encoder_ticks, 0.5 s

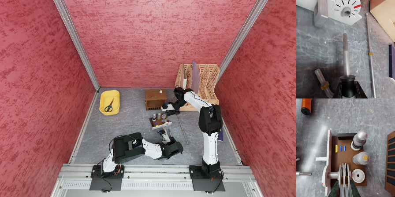R joints 17 126 104 -70 -38 -92, 371 -88 99, -19 58 -79, 95 32 0, 15. L joints -77 117 59 10 -36 -88, 201 -120 29, 70 -39 -60, 15 -74 65, 19. Camera -119 63 891, 63 -1 -77, 0 -100 1
2239,3478,3230,1253,1619,998,15,1176,3375,2718,2158,1635,1044,19

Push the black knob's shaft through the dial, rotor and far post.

2239,3478,3230,1253,1619,998,11,1197,3386,2734,2175,1617,1029,7
